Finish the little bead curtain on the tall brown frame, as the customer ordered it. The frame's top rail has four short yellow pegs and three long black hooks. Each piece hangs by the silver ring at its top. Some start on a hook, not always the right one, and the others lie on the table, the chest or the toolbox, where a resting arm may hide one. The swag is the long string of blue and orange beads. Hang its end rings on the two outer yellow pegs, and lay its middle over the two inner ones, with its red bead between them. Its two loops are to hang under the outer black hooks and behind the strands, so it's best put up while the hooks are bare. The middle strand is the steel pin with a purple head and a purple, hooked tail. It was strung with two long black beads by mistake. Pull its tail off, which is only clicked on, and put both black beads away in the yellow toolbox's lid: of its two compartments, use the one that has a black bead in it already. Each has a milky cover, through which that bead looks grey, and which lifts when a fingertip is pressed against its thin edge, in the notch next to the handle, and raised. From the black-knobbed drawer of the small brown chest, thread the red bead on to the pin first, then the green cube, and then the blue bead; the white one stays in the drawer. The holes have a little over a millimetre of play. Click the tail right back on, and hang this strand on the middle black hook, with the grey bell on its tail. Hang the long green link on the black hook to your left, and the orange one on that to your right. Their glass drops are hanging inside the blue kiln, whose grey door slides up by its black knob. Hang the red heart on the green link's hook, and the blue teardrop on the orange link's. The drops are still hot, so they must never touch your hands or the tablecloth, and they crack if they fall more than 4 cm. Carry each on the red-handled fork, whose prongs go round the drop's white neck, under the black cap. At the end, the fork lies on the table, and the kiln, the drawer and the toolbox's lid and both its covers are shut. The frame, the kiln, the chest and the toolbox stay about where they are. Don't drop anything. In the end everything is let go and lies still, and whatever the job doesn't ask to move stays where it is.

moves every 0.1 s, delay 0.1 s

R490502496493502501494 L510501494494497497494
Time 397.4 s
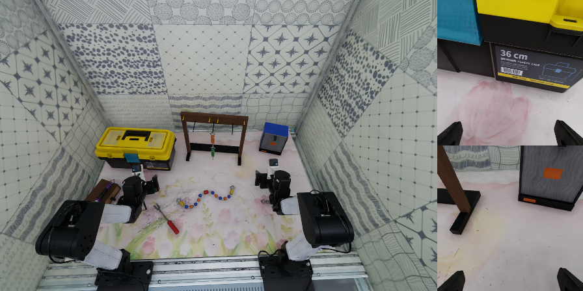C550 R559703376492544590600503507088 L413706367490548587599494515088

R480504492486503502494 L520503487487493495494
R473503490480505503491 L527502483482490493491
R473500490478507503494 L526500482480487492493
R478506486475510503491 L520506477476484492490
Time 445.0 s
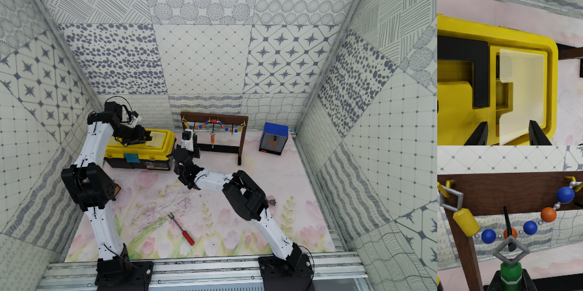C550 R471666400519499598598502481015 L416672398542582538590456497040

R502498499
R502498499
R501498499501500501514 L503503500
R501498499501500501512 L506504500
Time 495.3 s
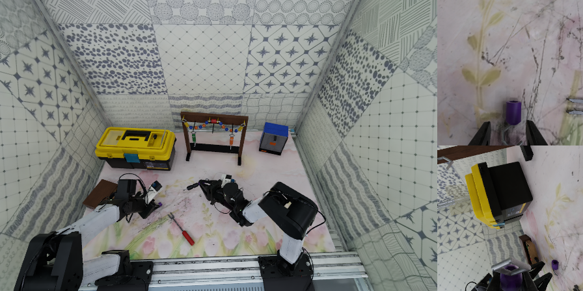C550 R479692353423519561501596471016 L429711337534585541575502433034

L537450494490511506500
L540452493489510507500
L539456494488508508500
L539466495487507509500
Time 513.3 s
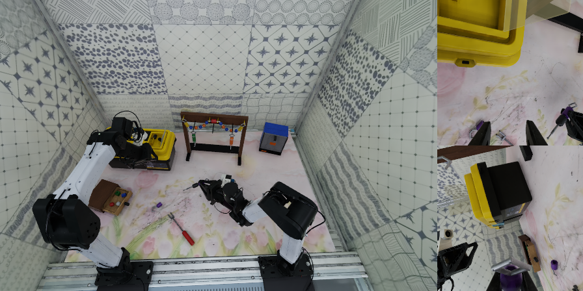C550 R479692353423520561501596471016 L431669368536587533592461502034

L532504488510526508500
L532504489510525508500
L532502492511525507500
L532503491511525507500
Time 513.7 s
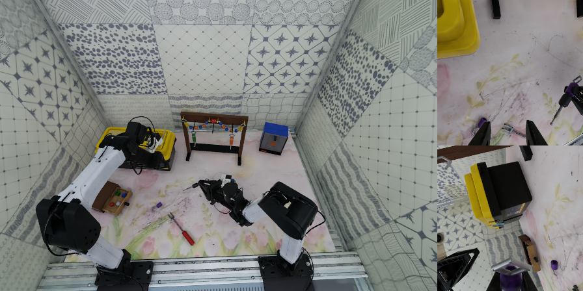C550 R479692353423520561501596471016 L442673361536589526592470476034

L532504491511525507500
L533503492511525506500
L534503492511524506500
L534503492511524506500
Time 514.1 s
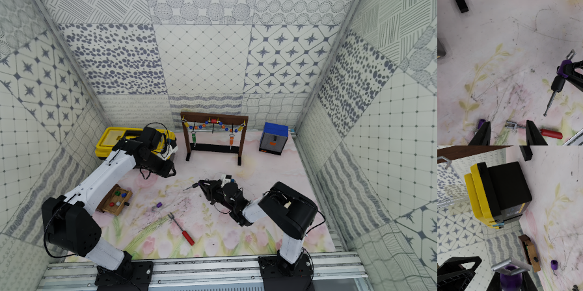C550 R479692353423520561501596471016 L452676355534592521585479451034

L534505492510524506500
L534506492510524506500
L534507493509524506500
L526507498507517504500
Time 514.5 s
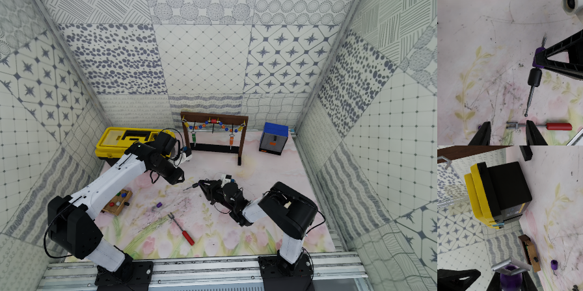C550 R479692353423520561501596471016 L461677349531593518571490430034

L523510501506515503500
L522511502505513503500
L523512502505512502500
L522511502504510501500
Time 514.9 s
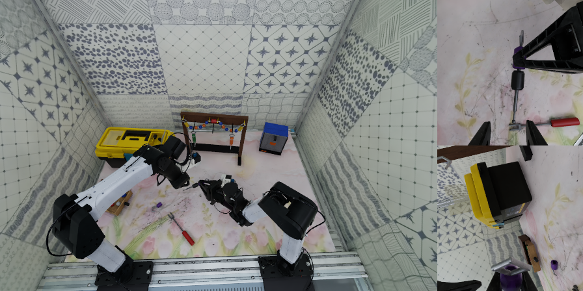C550 R479692353423520561501596471016 L467679346529594517559496420034

L518512506503506500500
L514513509503504499500
L514514509502503498500
L514514508502503498500
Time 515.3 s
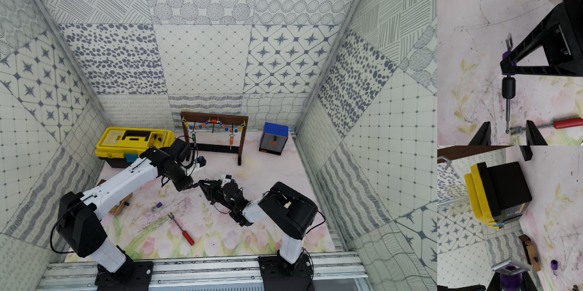C550 R479692353423520561501596471016 L469681345527595516554499416034

L515512508502502498500
L516512508502502498500
L515511508502502498500
L513509508501501497500
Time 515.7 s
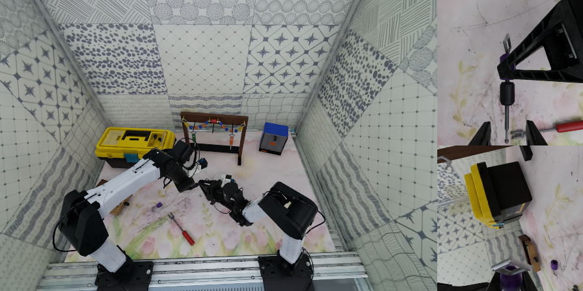C550 R479692353423520561501596471016 L471684346527595517553500415034

L512507507501501497500
L511506507501501497500
L511505507501501497500
L510506506
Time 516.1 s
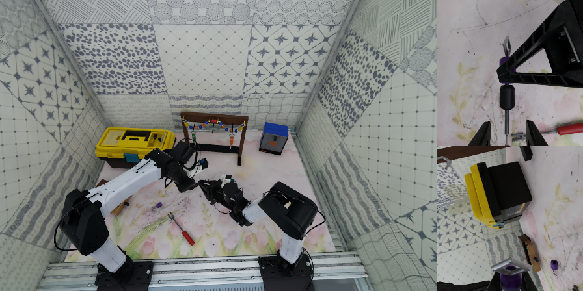C550 R479692353423520561501596471016 L471685346527595517553500415034

L509505505
L507502503
L506499501
L504499499
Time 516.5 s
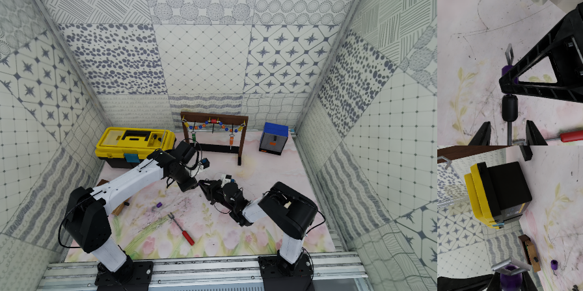C550 R479692353423520561501596471016 L473686348528594518552500415034

L502499499
hold
hold
hold
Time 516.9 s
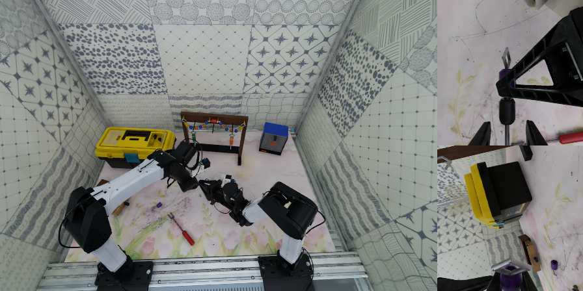C550 R479692353423520561501596471016 L474686348529594517552500414034

L500503501
L501505502
L502509502
L502510502
L502511502
L503510502
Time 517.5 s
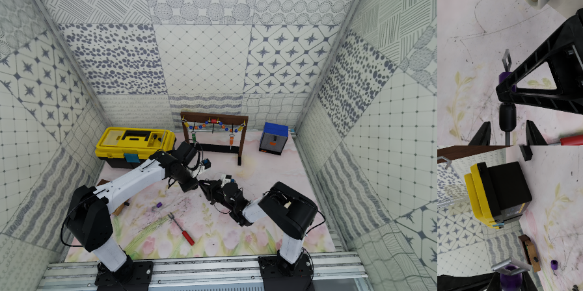C550 R479692353423520561501596471016 L474688348529594517552500414034

L503510502
L503510502
L502508501
L501505501
